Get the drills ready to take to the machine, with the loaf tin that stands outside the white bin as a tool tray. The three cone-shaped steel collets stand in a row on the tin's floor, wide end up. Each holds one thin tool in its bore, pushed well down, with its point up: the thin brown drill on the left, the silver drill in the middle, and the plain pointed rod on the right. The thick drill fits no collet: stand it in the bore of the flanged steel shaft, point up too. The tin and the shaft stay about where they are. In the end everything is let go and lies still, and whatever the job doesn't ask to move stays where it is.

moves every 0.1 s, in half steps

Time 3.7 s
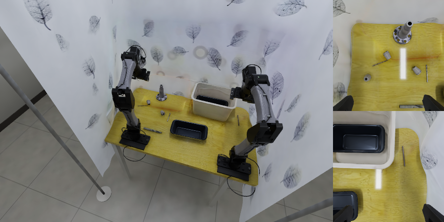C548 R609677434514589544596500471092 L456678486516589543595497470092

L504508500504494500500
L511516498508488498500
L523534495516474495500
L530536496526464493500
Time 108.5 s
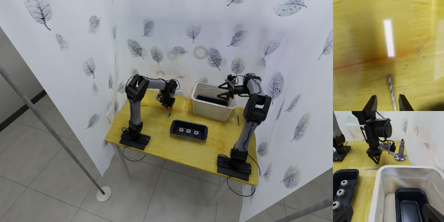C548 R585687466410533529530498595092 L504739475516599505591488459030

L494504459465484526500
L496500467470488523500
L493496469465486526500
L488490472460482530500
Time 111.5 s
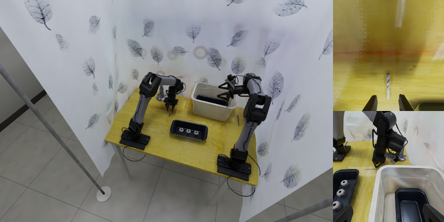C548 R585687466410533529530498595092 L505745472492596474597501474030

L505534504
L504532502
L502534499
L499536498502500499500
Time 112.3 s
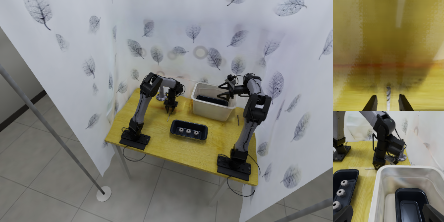C548 R585687466410533529530498595092 L505749472492596474597501474030

L503516501
L502516499
L502516499
L502514499
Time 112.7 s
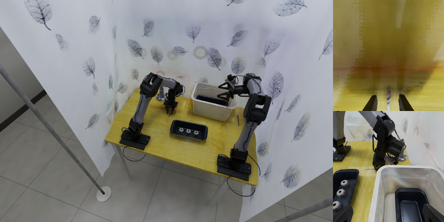C548 R585687466410533529530498595092 L505751472493596475597500474030

L503508501
L503504501
hold
hold
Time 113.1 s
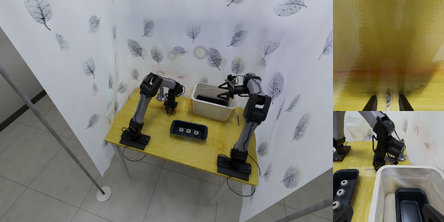C548 R585687466410533529530498595092 L505751472493597475597500474030

L500502500500500500471
L501502502500500500471
L498502501501502502489
L497502502
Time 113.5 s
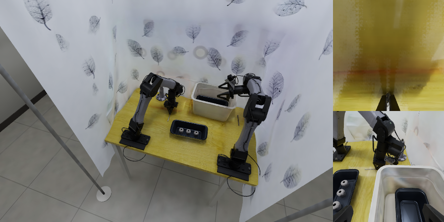C548 R585687466410533529530498595092 L506751472495597474597499475005

L497502502
L495502503
L495502503
L497502502
L497502502
L497502502
L495502503
L497502502
L497502502
L497500502
L497502502
L497502502
L497500502
L497500502
L497500502
L497486499500502500496
L497470499502506499496
L504444488509516488496
L512418474513528475496
L520396460517534463496
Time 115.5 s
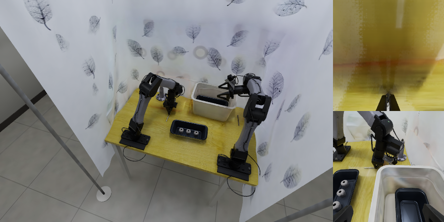C548 R585687466410533529530498595092 L504749470493597477595499468005

L533380454521538454496
L538384451521540450496
L536398447518540449496
L535410443517540447496
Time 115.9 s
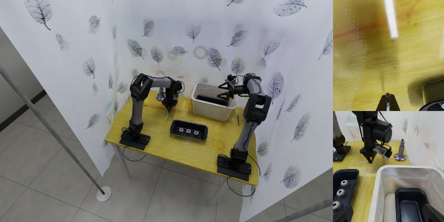C548 R585687466410533529530498595092 L505735464505599488586490450005

L538412439516540446496
L544416438516542443496
L547418438518542442496
L546424437516542443496
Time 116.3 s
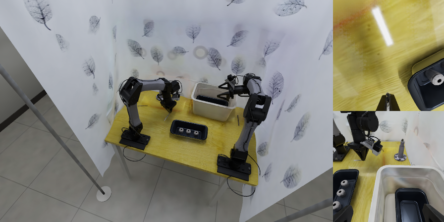C548 R585687466410533529530498595092 L506728455519598494572482433005

L547428438517544440496
L552428440517544440496
L556426442517544440496
L567422445518544437496
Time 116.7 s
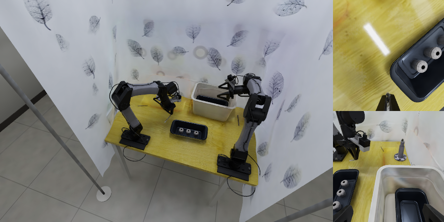C548 R585687466410533529530498595092 L509723447535594497555477420005

L572422446518546437496
L581420448518546437496
L586416449519546436496
L590414452518546435496
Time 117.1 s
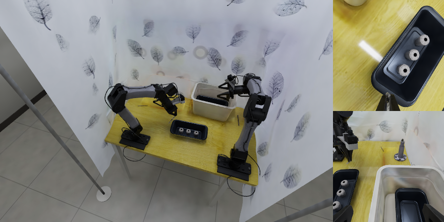C548 R585687466410533529530498595092 L516719441550587497535477409005

L590410452520548434496
L591410453520548434496
L592410451521548431496
L588414448521550431496
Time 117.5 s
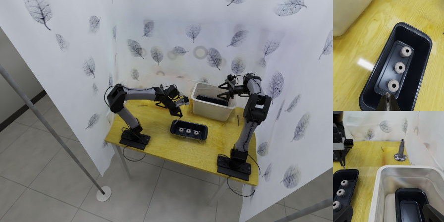C548 R585687466410533529530498595092 L526717436563577494514481403005

L587418446521550431496
L586418445522552430496
L587422444522552430496
L582430442521552431496
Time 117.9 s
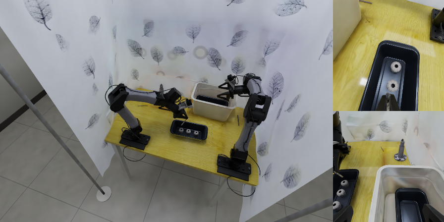C548 R585687466410533529530498595092 L535716430575565487493489401005

L576434441519552432496
L559428452515544441496
L541434460510534452496
L528440469506526461496
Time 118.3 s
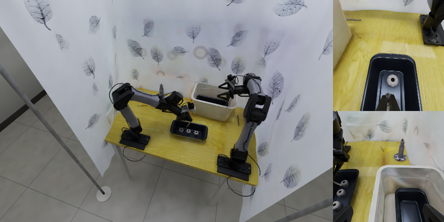C548 R585687466410533529530498595092 L541717427581556481479497402005

L517456471502522468496
L514464473500520474496
L514462473500520474496
L514458473500518474496
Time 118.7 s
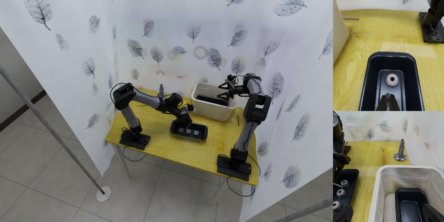C548 R585687466410533529530498595092 L540721426580556480478498403005

L515458474499518475496
L513458475499518475496
L513458475499518475496
L513452475499518475496
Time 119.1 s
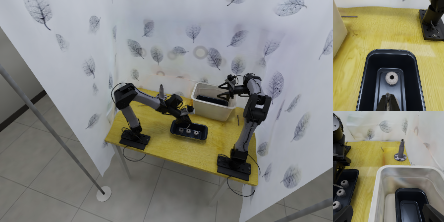C548 R585687466410533529530498595092 L540723426580557480477497403005

L516448476499518475496
L516444476499518475496
L516442476499516475496
L516442476499516475496
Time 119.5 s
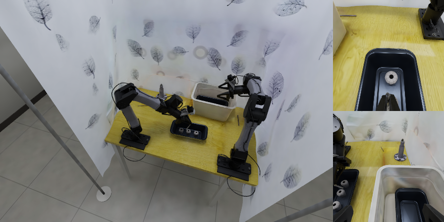C548 R585687466410533529530498595092 L540724426580557479476497403005

L517440478499516472496
L515444479499516475496
L510452482499512479496
L506462487501510486496
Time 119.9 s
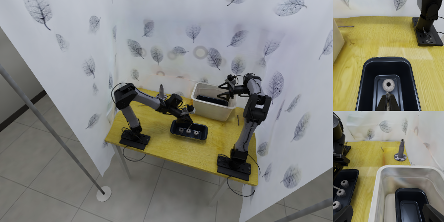C548 R585687466410533529530498595092 L542719424583550474471499404005

L503474493501506490496
L502488496
hold
hold
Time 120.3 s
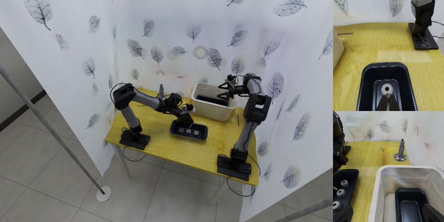C548 R585687466410533529530498595092 L542716423584547472469500405005

hold
L499508503
L497514502
L494520501
L494524501
L494530501
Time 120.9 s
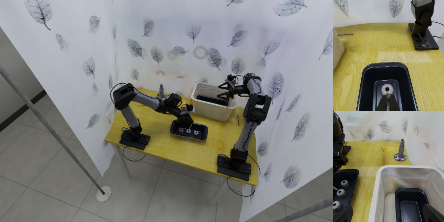C548 R585687466410533529530498595092 L542717423585546473469501405005

L497532502
L497536502
L495536503499498506496
L495534503498498508496
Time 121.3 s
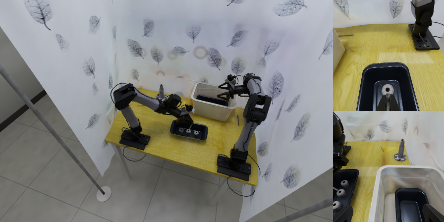C548 R585687466410533529530498595092 L542717423585545473469502405005

L497530502498498508496
L496530500498498508496
L497530502498498508496
L497530502498498508496
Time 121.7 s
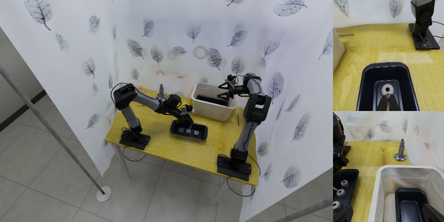C548 R585687466410533529530498595092 L542718423585545473469501405005

L495528503498498508496
L496518500
L498508501
hold
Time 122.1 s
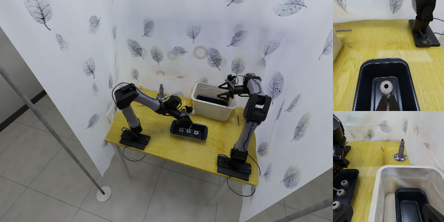C548 R585687466410533529530498595092 L542721423584547472469500405005

L499502503
L499502503
hold
hold
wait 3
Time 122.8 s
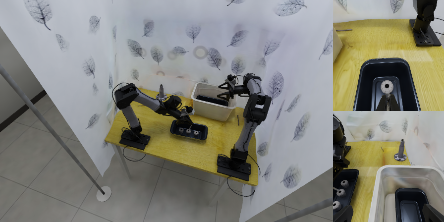C548 R585687466410533529530498595092 L542721423584547473469500405005

hold
L500504500
L500508500
L500510500
L500510500
L503504501
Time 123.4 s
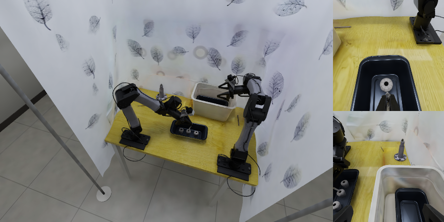C548 R585687466410533529530498595092 L541723423583548473469499405005

L503502501
L504504500
L505506497
L505506497
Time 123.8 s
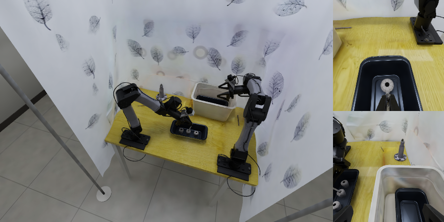C548 R585687466410533529530498595092 L542724423584548473470500405005

L504506495
L504502495
L507502496
L505498497
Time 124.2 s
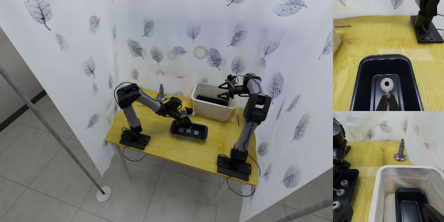C548 R585687466410533529530498595092 L542725423583548473470500405005

L504498495
L504498495
L502498496
L503498498
